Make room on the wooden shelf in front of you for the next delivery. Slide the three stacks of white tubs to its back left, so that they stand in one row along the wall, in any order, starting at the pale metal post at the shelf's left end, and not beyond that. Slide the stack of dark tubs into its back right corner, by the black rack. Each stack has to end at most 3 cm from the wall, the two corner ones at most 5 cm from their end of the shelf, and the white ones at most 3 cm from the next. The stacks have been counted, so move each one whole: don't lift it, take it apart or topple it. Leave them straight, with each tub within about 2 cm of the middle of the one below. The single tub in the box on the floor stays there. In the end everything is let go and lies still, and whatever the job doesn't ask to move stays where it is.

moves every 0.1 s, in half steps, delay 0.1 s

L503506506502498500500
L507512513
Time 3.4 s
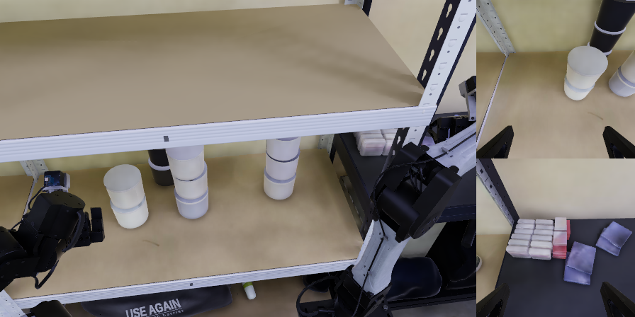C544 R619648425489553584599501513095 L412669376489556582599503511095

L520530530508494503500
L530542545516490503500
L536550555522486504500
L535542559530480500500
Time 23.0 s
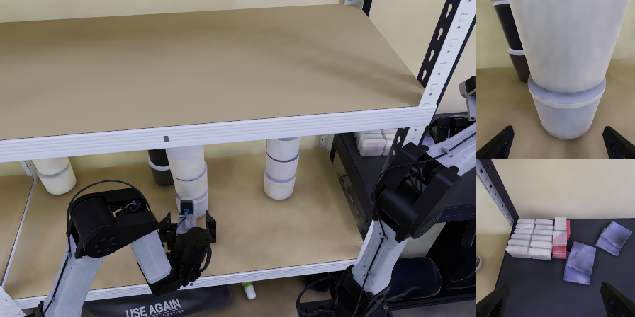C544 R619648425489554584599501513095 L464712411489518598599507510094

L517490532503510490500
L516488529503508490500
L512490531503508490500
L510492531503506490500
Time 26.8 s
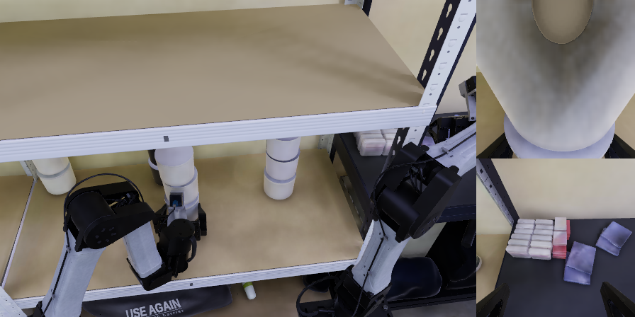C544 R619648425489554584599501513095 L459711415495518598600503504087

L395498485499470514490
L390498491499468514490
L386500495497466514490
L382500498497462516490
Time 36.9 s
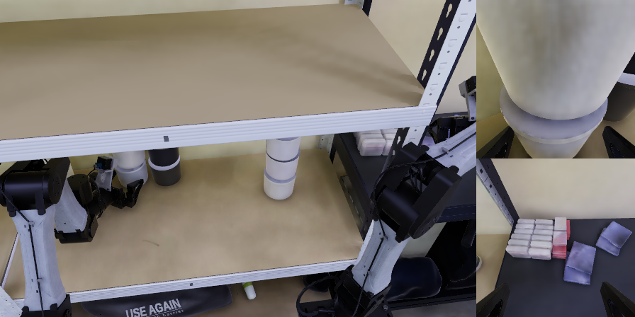C544 R619648425489554584599501513095 L417716442540525588591496460094

L488440455516506501500
L506438446518510503500
L535448437516514503500
L553452442516514503500
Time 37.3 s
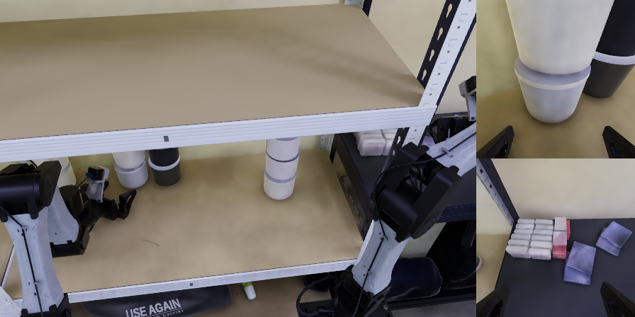C544 R619648425489554584599501513095 L415714434540525588592496460094

L553454462516514503500
L566456473516514503500
L569456488516510503500
L577460488514510501500
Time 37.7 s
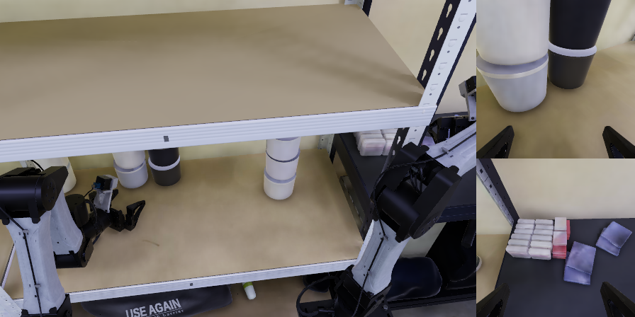C544 R619648425489554584599501513095 L427713425548525584587496451094

L550462496514504501500
L546464504514502499500
L553466510512502497500
L571470512510504497500
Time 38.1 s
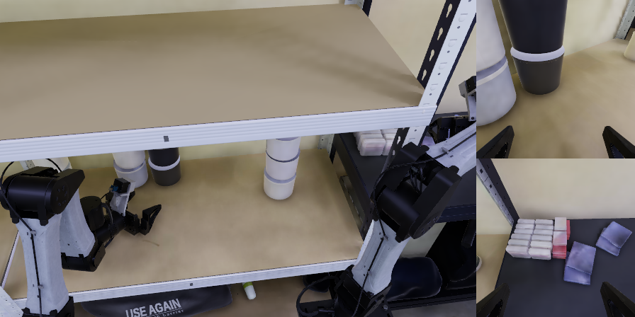C544 R619648425489554584599501513095 L436712422552524582584499446094

L555472513508504497500
L550474522508500497500
L556482525506500497500
L574486524504502494500
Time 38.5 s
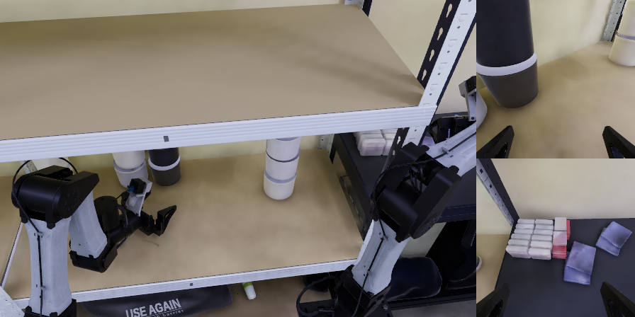C544 R619648425489554584599501513095 L449710422557521580581501442094

L557496519
L551504518498500498500
L557504521498500498500
L574504524498502498500
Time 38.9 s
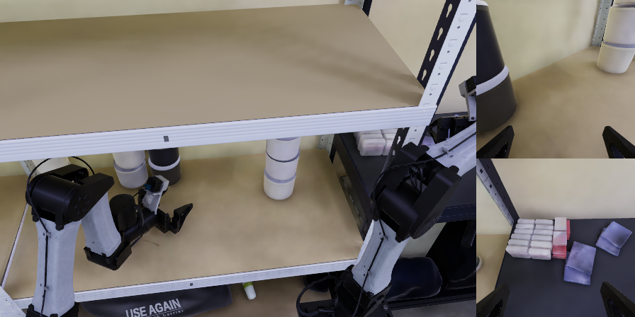C544 R619648425489554584599501513095 L459709423561518577578502438094

L559508517
L555512518494500500500
L559512519494500500500
L574510524494502500500
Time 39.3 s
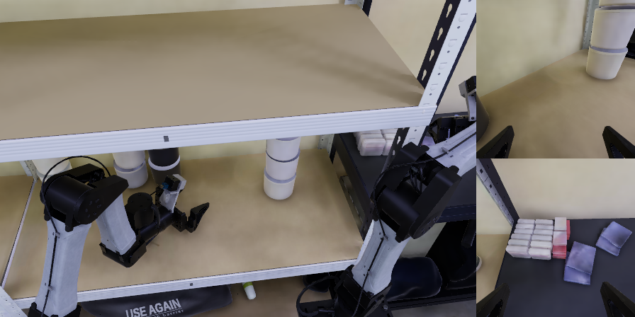C544 R619648425489554584599501513095 L470709424564517575576502435094

L559510515494502500500
L557512517492502499500
L561514517492500501500
L579510520494502502500
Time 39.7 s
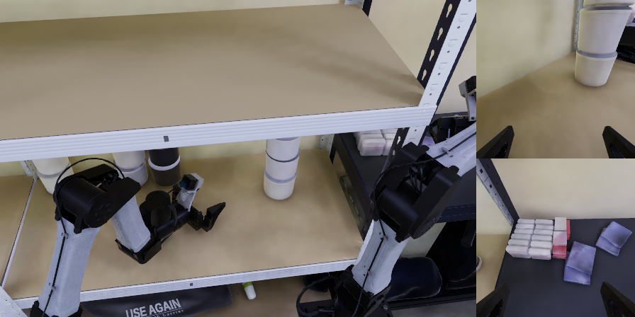C544 R619648425489554584599501513095 L482709425567516572573502432094

L561510513494502502500
L559512513492502501500
L561514515492500501500
L573510518494502502500
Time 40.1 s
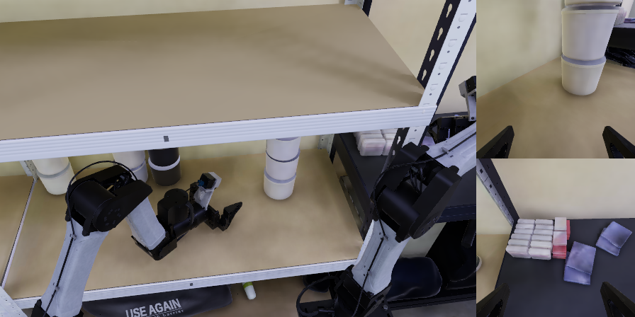C544 R619648425489554584599501513095 L494709425570516569570502429094

L561508511494502502500
L551510510494502503500
L539512513492498503500
L537510515494498503500
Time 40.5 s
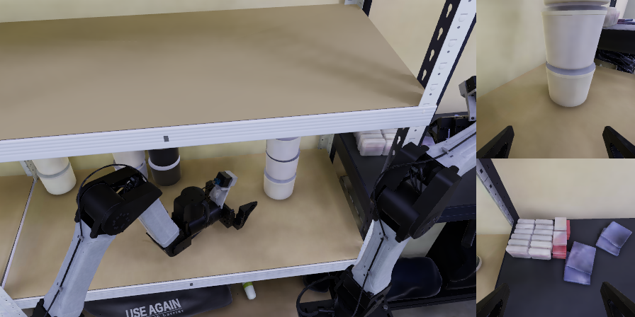C544 R619648425489554584599501513095 L504709425573516567568503426094

L535510511494498502500
L531510511494500502500
L525510512494498502500
L515508513494498502500
